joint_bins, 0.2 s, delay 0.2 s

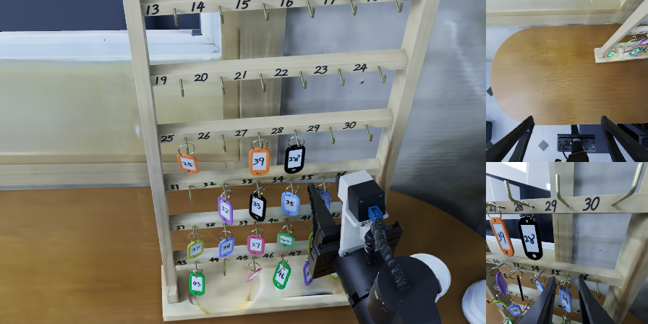R joints 13 97 50 52 -5 0, 487 -101 274, 95 31 9, 31 -95 1, 32. L joints 14 77 99 -84 6 12, 272 278 321, 48 1 -88, 1 -100 -1, 93. Camera -4 4 949, 62 -1 -78, 0 -100 1

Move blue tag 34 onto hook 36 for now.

128 128 128 129 129 127 71 128 128 128 128 128 128 255
